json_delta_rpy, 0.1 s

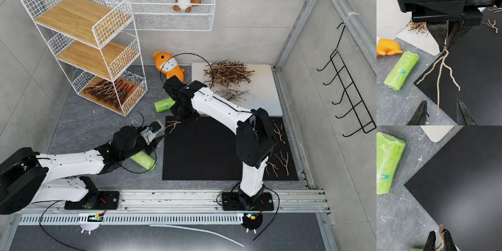R 308 -44 133, 25 8 -97, -63 -74 -23, 8. L 242 46 131, 65 -66 -38, -75 -61 -23, 34. Camera -173 -47 891, 51 -2 -86, 0 -100 3

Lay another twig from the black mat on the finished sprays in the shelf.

{"right": {"grip": 0.00}, "left": {"position": {"x": -0.4, "y": -0.1, "z": -0.3}, "grip": 0.39}}
